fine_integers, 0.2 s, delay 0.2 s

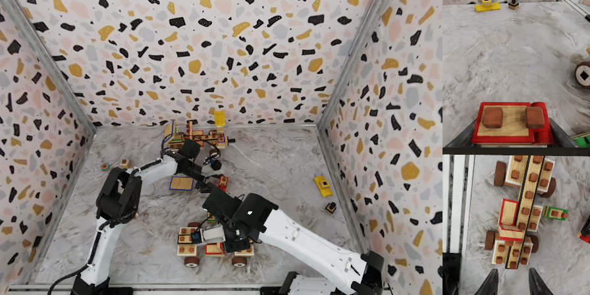R 133 -104 187, 14 21 -97, 96 20 18, 34. L 384 -80 65, -21 -84 -51, -98 21 5, 63. Camera -118 -107 907, 63 2 -77, 0 -100 -3
13323,-10408,18739,-19369,-24099,-3973,3404,38373,-7983,6533,14079,-16857,7422,6293

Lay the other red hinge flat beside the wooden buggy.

13311,-10402,18744,-19341,-24101,-3996,3474,40365,-11314,2704,12810,-16557,8113,2210
